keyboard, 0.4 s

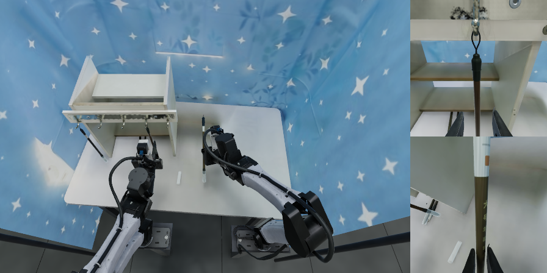R 17 797 433, -51 62 59, 86 35 38, 11. L -192 718 414, -3 2 100, 100 1 3, 29. Camera 947, 2 85 53, 100 -2 0

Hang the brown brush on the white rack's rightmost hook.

R> r20 s16 i12 q9 j2 x11 L> d41 r17 s25 i1 e13 l3
